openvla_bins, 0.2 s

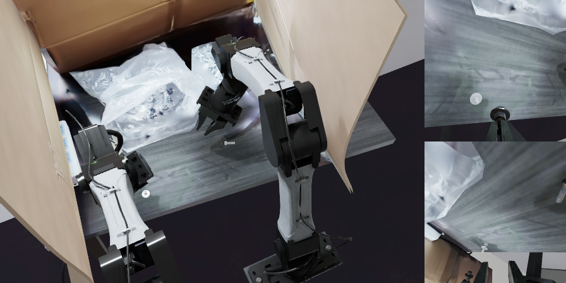R -20 -31 1122, -46 62 64, 85 52 10, 20. L -162 77 1043, 20 4 98, 81 -57 -14, 5. Camera 1048, 0 -50 -86

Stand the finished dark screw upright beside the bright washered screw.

138 125 138 139 147 115 54 119 136 132 103 118 133 0
